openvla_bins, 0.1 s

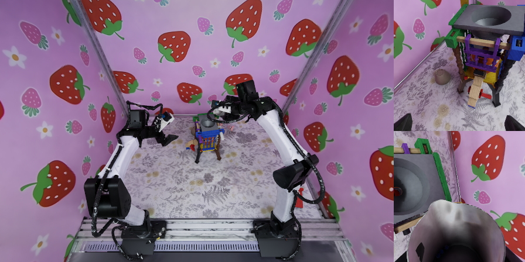R 134 -106 788, -42 -7 91, 14 -99 -1, 70. L -128 -5 805, 71 -8 70, 51 75 -43, 94. Camera 882, -1 -64 -77

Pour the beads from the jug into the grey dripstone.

126 129 129 131 133 120 79 128 128 128 128 128 128 255
